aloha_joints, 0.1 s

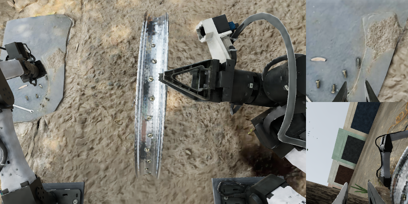R joints 29 64 49 28 -54 82, 217 -34 546, 11 99 13, 33 9 -94, 29. L joints 19 161 105 -9 -3 -6, 529 506 -22, 39 20 -90, 44 -90 -1, 25. Camera 60 -1 870, 33 -2 -94, -3 -100 1
[0.334, 2.802, 1.832, -0.158, -0.051, -0.102, 0.27, 0.498, 1.120, 0.849, 0.489, -0.941, 1.436, 0.31]

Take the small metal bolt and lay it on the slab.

[0.328, 2.688, 1.715, -0.120, -0.050, -0.108, 0.28, 0.498, 1.120, 0.849, 0.489, -0.941, 1.436, 0.33]
